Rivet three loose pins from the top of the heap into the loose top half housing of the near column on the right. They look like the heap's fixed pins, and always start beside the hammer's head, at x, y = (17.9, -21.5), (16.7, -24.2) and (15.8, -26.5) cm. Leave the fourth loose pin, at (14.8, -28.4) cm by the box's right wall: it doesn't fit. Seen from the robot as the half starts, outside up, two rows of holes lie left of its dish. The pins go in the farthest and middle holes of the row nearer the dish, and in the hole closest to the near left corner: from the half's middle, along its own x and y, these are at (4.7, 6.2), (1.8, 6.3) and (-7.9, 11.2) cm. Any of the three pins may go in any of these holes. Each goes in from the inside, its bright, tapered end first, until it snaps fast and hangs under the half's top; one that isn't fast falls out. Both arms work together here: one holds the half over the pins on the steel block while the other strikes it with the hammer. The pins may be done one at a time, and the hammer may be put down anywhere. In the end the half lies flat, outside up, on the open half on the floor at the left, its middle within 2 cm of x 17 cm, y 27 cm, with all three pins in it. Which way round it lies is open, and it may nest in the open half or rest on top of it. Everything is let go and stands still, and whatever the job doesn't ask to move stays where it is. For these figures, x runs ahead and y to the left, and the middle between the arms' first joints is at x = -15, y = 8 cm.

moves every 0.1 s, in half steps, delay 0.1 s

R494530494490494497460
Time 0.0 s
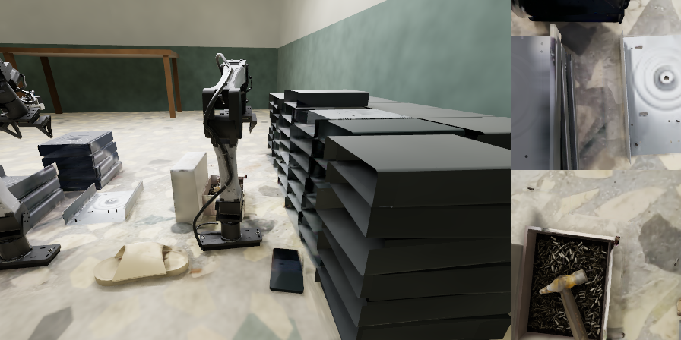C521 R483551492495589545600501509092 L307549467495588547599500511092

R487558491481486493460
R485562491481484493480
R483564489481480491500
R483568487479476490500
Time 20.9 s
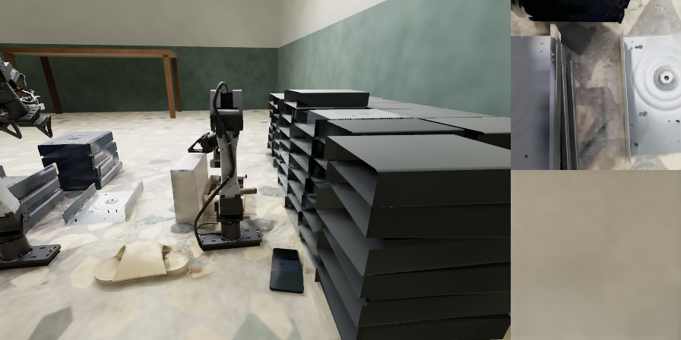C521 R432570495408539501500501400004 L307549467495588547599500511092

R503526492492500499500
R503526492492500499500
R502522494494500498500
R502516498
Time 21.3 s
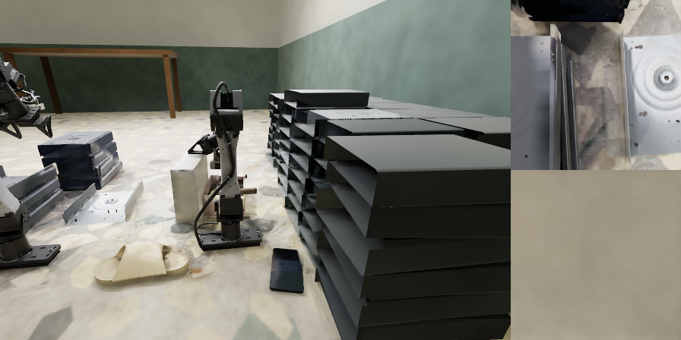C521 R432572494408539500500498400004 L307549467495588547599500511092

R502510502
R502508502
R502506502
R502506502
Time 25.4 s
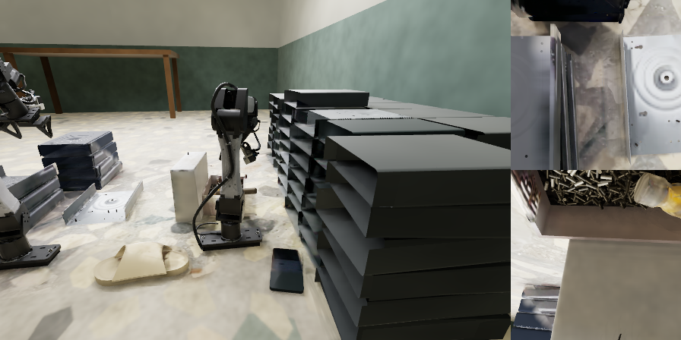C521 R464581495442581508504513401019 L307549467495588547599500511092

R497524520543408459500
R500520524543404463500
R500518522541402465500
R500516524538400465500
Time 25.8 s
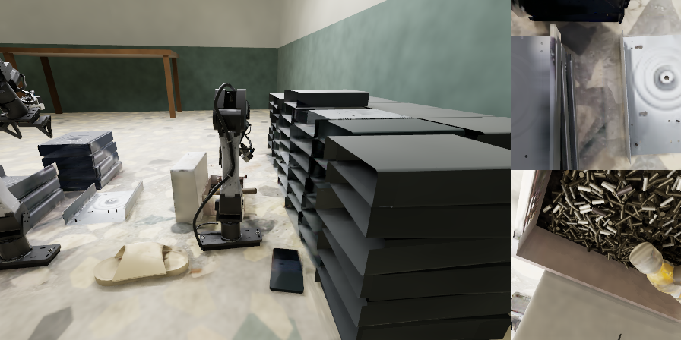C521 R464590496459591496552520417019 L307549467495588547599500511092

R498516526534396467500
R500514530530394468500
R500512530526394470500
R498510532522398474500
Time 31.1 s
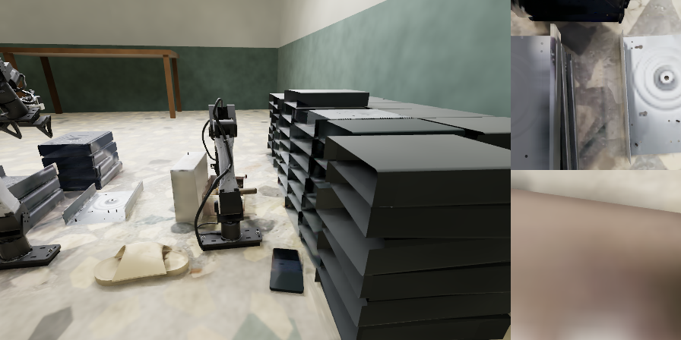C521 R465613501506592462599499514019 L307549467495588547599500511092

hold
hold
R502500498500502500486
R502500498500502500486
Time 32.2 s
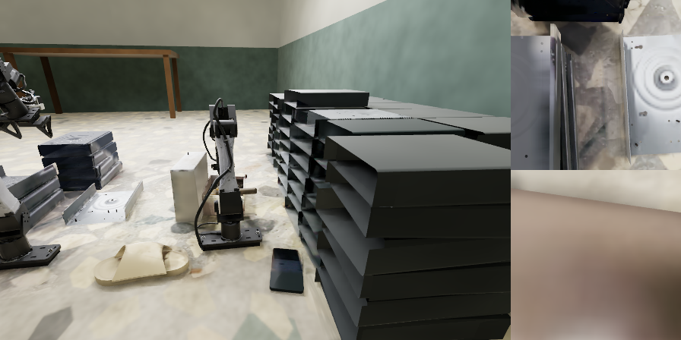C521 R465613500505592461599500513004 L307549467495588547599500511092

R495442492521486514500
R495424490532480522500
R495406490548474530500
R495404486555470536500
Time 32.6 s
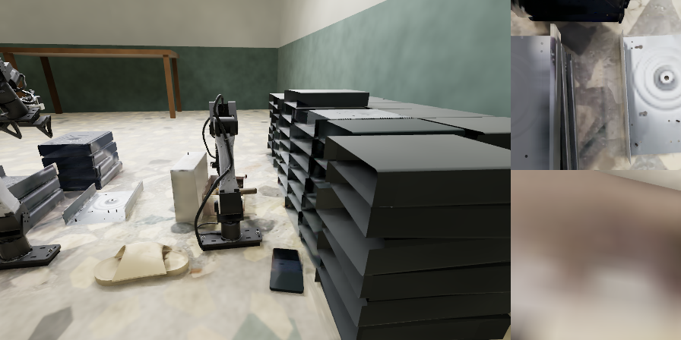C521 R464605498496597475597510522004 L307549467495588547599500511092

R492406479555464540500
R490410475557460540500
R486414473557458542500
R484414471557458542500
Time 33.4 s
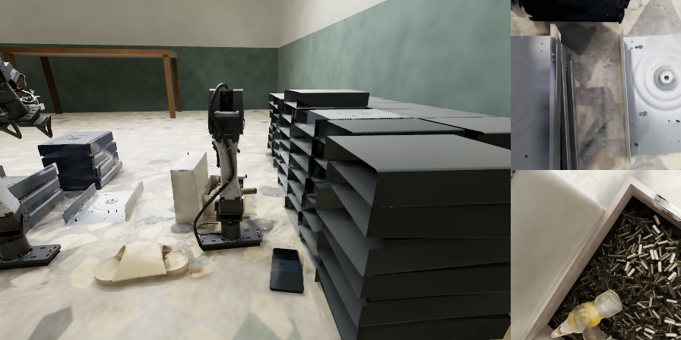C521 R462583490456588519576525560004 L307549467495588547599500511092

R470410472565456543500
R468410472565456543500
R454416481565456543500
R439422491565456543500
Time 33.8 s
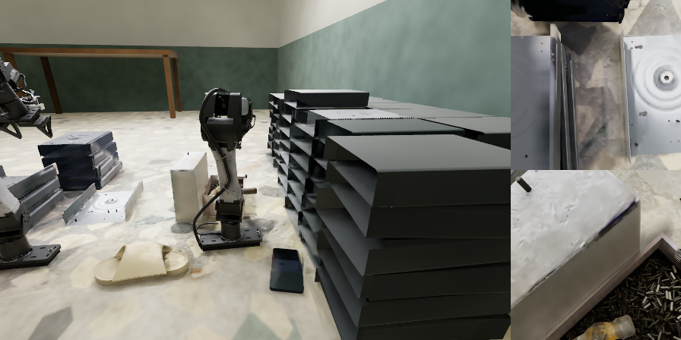C521 R459573486434568531558520579004 L307549467495588547599500511092

R424438502559462540500
R416452504551468534500
R414470500532476528500
R421484496514484523500
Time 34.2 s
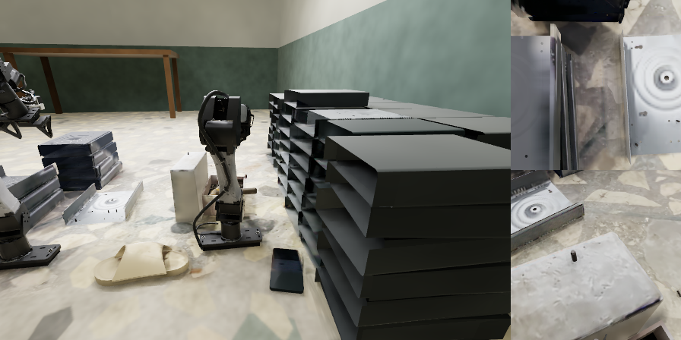C521 R447567491418544537541499591004 L307549467495588547599500511092

R443498494499492516500
R461506491493498511500
R479508492494502504500
R487510493
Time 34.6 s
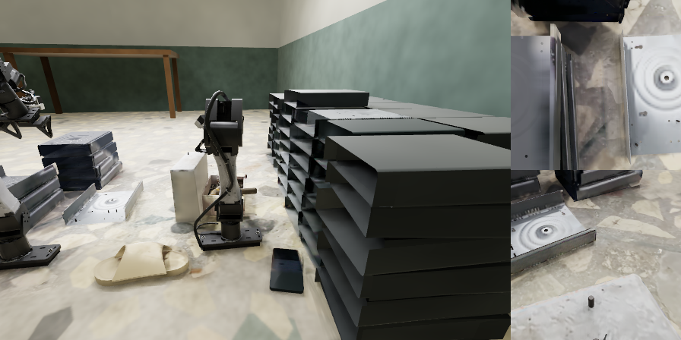C521 R440569491414539533537502593004 L307549467495588547599500511092

R494502494
R496496496
R498492498
R498492498
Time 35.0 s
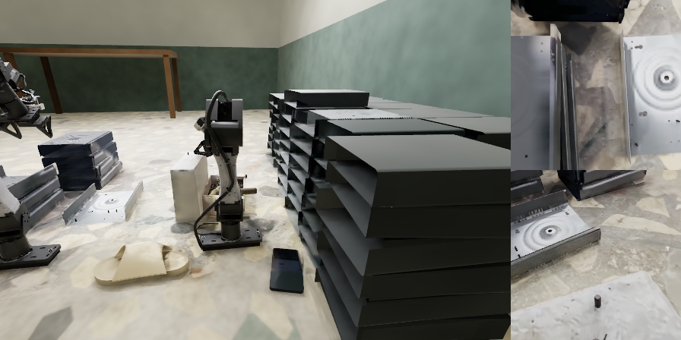C521 R439571491414539533537504593004 L307549467495588547599500511092

R498492498
R498492498
R500492498
R500494498
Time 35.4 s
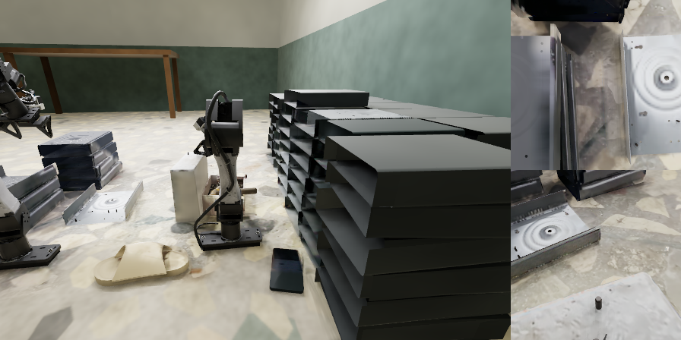C521 R439570491414539533537503593004 L307549467495588547599500511092

hold
hold
hold
hold
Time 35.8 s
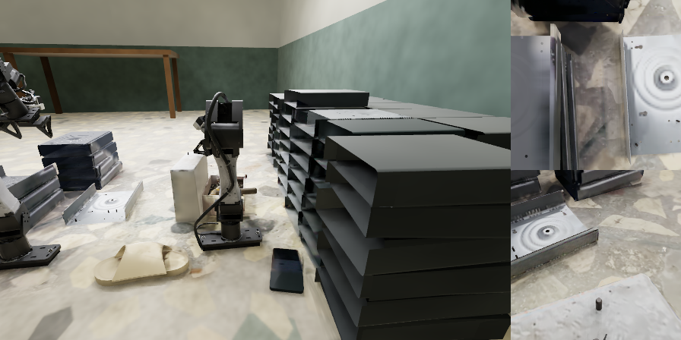C521 R439570491415539534538502592004 L307549467495588547599500511092

hold
R500502498
R498508498
R498510498
R498512498
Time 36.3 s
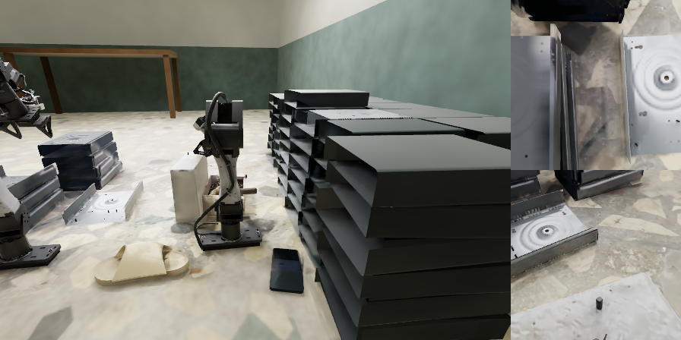C521 R439571491414539534538501593004 L307549467495588547599500511092

R500510500
R500510500
R500508500
R500508500
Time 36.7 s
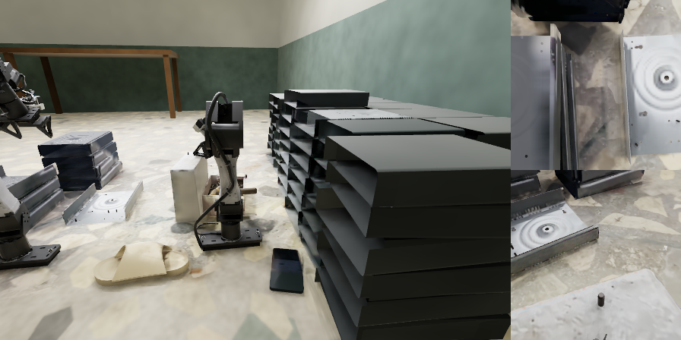C521 R439572490414539534538501593004 L307549467495588547599500511092

R500506500
R500506500
R500506500
R500504500
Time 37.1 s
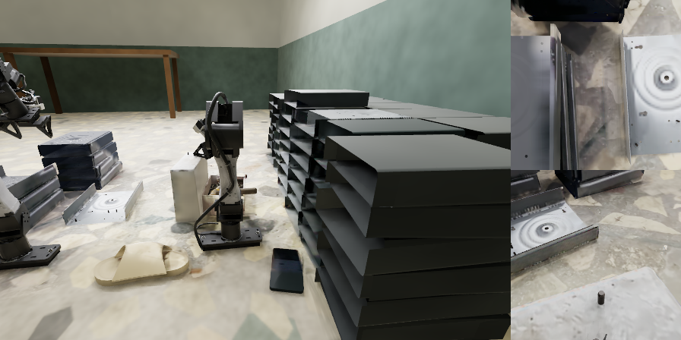C521 R439573490414539535538501593004 L307549467495588547599500511092

R500506500
R500506500
R500506500
R500504498
R500504498
R500504500
R500504500
R500504500
R500504500
R500504500
R500504500
R500504500
R500504500
hold
hold
hold
R500504500
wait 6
R500504500498500500516
R500504500498500500516
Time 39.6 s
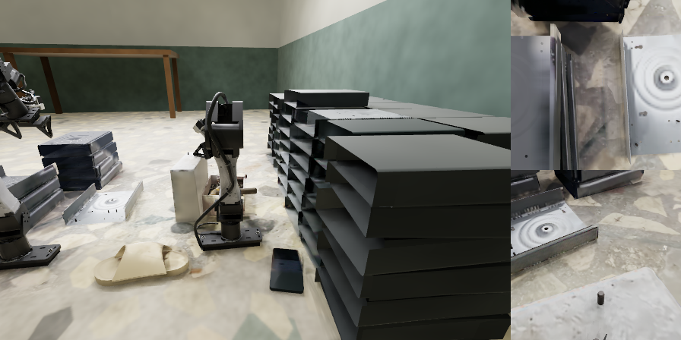C521 R439573491414538535538501593011 L307549467495588547599500511092

R500502498498500500509
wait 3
R500498500
R500494500
R504482500
R506472500
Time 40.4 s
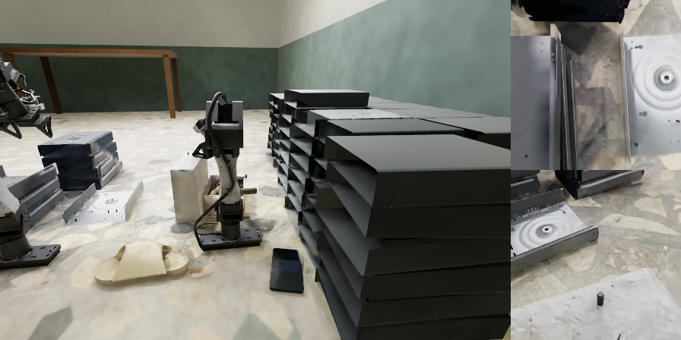C521 R438573490414539533537504593019 L307549467495588547599500511092

R524462500502506496500
R540452503506512494500
R570450501507526483500
R594450497508538473500
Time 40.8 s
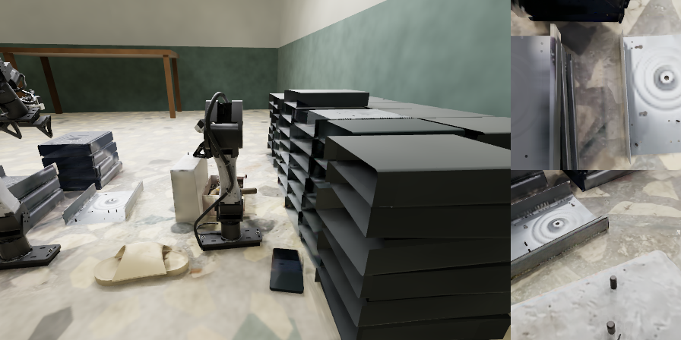C521 R443573486416545532542515590019 L307549467495588547599500511092

R608462498501548458500
R613472504496552448500
R604494522484546441500
R599514537471542438500
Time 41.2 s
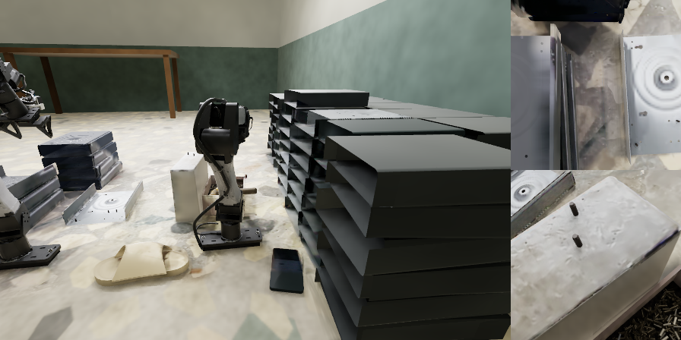C521 R459575483441571539567516572019 L307549467495588547599500511092

R583544564457532435500
R568568579449524432500
R554578584451514429500
R550578580458508427500
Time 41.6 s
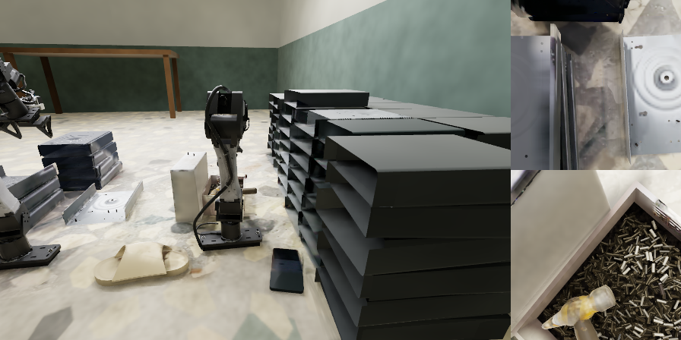C521 R466592491471595509577517562019 L307549467495588547599500511092

R541564571473504434500
R535552564486502443500
R530516550501502462500
R523488540510504479500
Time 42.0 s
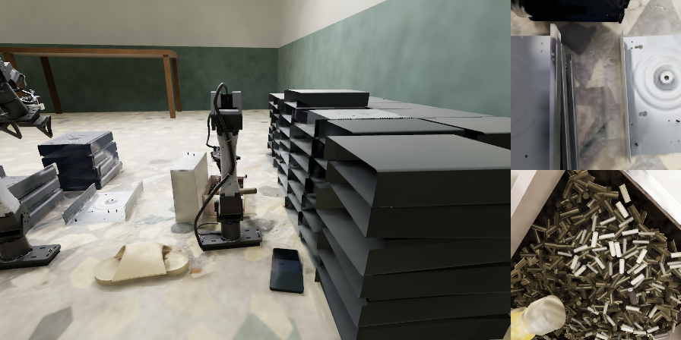C521 R469604496496600491579508561019 L307549467495588547599500511092

R517470537515504491500
R509468535516502495500
R505470534516502497500
R502470532514500499500
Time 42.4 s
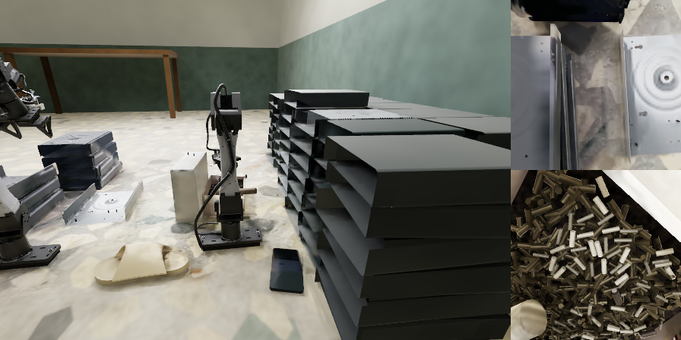C521 R471603497500600493579504561019 L307549467495588547599500511092

R502476524512500501500
R501484514508500501500
R500492506
R500492504
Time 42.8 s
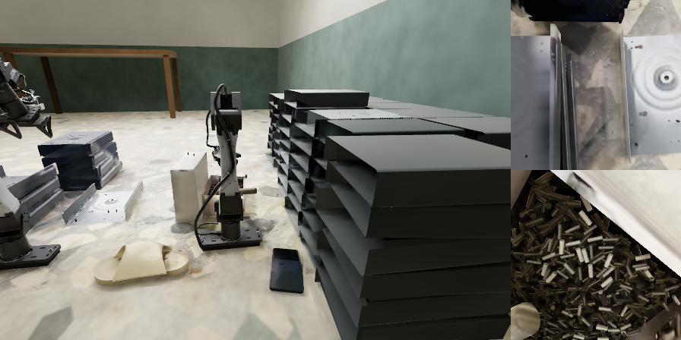C521 R471602500500600497580502561019 L307549467495588547599500511092

R500492504
R500492504
R500494502
R500496500
hold
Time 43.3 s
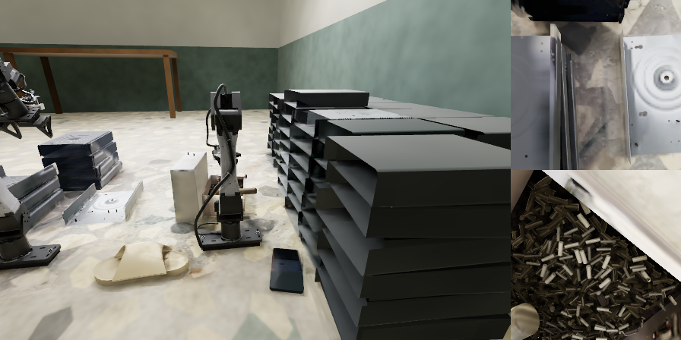C521 R471601500500600497580502561019 L307549467495588547599500511092

hold
hold
hold
hold
hold
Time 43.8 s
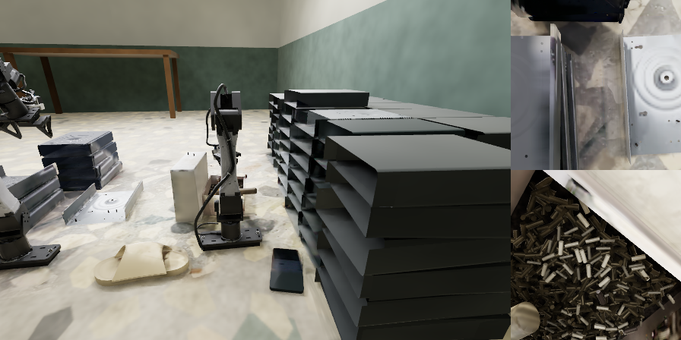C521 R471601500500600498580501561019 L307549467495588547599500511092

hold
R502514498496486494500
R504528496491472491500
R506538494487464487500
R503550492483460485500
R501560492483464487500
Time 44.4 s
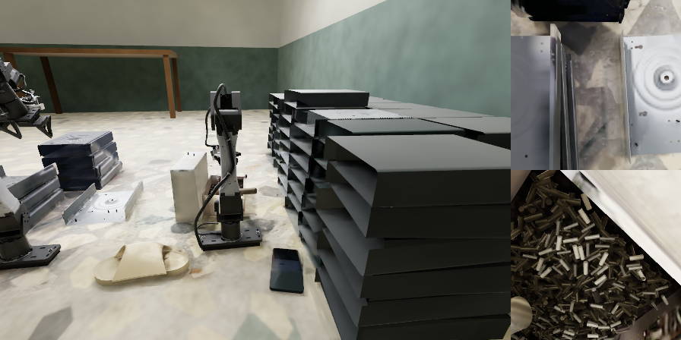C521 R471602501505600497570499571019 L307549467495588547599500511092

R501560492483470489500
R503552486483480491500
R501550482483486493500
R501550484486490495500
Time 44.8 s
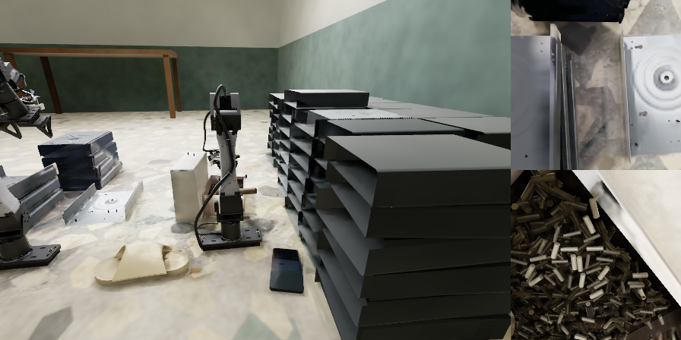C521 R472605501508600496564498577019 L307549467495588547599500511092

R499550484486492495500
R499550482486494497500
R499552480486494497500
R499546480486494497500
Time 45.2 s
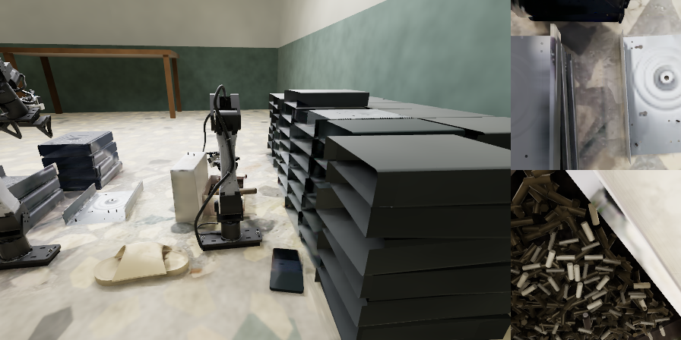C521 R472608501508600496563498577019 L307549467495588547599500511092

R499544480486494497500
R499544482488494497500
R499542482486496497500
R499538480486496497500
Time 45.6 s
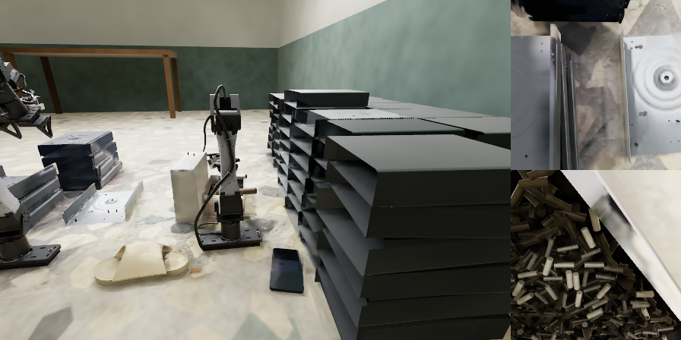C521 R472610501508600496563498578019 L307549467495588547599500511092

R499536480486496497500
R499534482488496497500
R499534480488496497500
R499534480486496497500
R499528484490496497500
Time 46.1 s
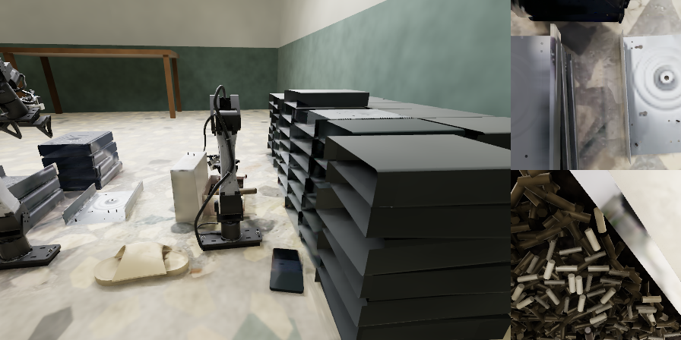C521 R472613500509599492562500578019 L307549467495588547599500511092

R499516492494496498500
R500506496
hold
hold
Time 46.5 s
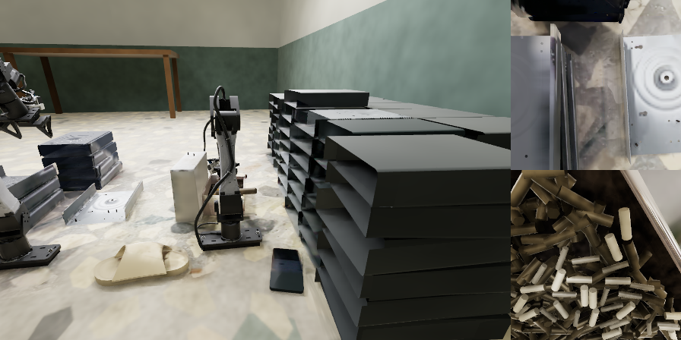C521 R472614499510599491561501579019 L307549467495588547599500511092

R500502500500500500486
R500502500500500500486
hold
hold
